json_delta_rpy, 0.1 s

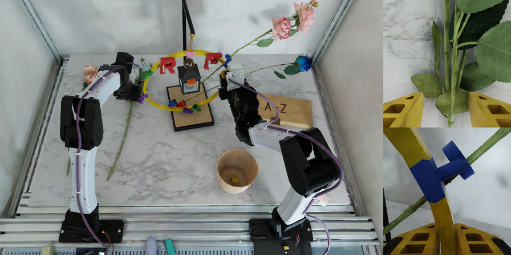R 478 -141 225, 98 19 -2, 19 -97 14, 10. L 519 228 28, 31 -2 -95, -11 -99 -2, 38. Camera -158 -9 950, 50 -1 -87, -1 -100 1

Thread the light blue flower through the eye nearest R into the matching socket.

{"right": {"grip": 0.00}, "left": {"position": {"x": 0.6, "y": 0.1, "z": -2.3}, "rotation": {"roll": -0.1, "pitch": 0.2, "yaw": -0.3}, "grip": 0.35}}
